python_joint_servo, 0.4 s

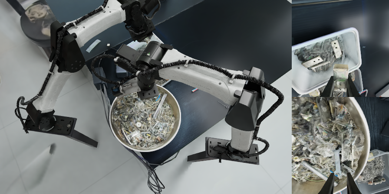R joints 69 116 107 -75 0 -46, 147 -1 150, 4 10 -99, 91 41 8, 21. L joints -40 141 138 -67 1 -71, 426 27 118, 25 -23 -94, 47 -82 33, 20. Camera -118 -46 770, 37 5 -93, 14 -99 0
right.servo_j([1.207, 2.017, 1.863, -1.308, 0.000, -0.797])
right.gripper.move(0.021)
left.servo_j([-0.695, 2.462, 2.413, -1.173, 0.017, -1.234])
left.gripper.move(0.020)

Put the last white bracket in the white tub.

right.servo_j([1.216, 2.021, 1.865, -1.315, 0.001, -0.807])
right.gripper.move(0.020)
left.servo_j([-0.697, 2.457, 2.392, -1.170, 0.011, -1.227])
left.gripper.move(0.000)
